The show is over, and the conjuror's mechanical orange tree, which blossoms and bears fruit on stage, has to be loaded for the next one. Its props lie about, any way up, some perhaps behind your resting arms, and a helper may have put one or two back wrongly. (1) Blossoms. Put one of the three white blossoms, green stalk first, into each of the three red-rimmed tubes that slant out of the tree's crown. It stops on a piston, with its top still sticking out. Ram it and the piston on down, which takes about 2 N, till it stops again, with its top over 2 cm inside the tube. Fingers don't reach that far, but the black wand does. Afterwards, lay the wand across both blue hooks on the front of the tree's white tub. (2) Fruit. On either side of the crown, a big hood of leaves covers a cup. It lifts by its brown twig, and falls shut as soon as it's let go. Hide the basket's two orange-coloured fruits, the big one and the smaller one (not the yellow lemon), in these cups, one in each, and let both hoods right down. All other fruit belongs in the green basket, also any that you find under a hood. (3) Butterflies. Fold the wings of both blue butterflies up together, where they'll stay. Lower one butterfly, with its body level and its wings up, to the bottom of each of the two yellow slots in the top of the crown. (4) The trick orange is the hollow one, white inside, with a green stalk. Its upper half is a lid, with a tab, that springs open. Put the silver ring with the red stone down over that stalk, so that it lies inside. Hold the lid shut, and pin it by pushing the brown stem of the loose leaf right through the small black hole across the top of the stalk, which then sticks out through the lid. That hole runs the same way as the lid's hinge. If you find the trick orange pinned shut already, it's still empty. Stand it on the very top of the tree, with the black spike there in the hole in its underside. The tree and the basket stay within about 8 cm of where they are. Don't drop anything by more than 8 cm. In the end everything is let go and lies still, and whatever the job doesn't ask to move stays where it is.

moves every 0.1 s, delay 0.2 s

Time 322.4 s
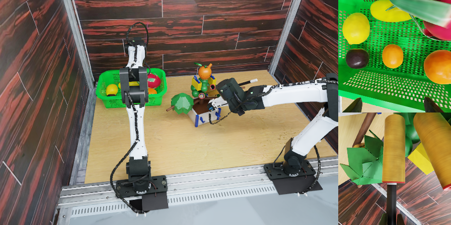C543 R568654453510528595441425529010 L454670485471591531595524520076

hold
hold
R502497496
R506493494
R510489492
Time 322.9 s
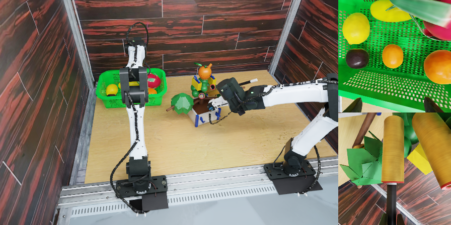C543 R568654453509529595441424529010 L454670485471591531595524520076

R514485491
R518482490501503499491
R520481489502504499491
R523476486502504499491
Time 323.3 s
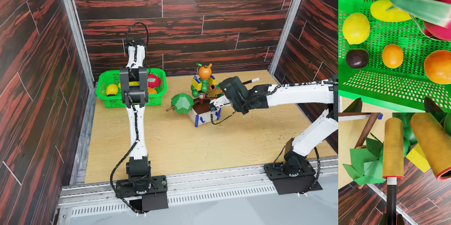C543 R569652451506532595441425529010 L454670485471591531595524520076

R526471483503503499491
R519481482500499502491
R510490484497495508491
R498506488494491512491
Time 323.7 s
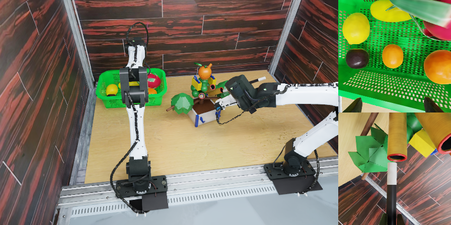C543 R574648446504533594442424529010 L454670485471591531595524520076

R490519490492489513491
R484525492491487515491
R480521494491487518491
R479516496492487521491
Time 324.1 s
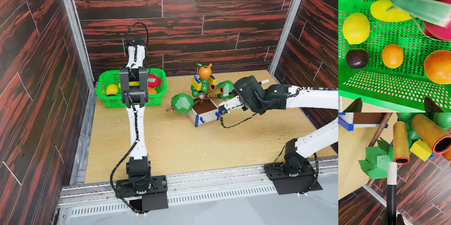C543 R572655442488543589445422530010 L454670485471591531595524520076

R477513496492487522491
R475512496492487523491
R474511496492487523491
R473510496493486524491
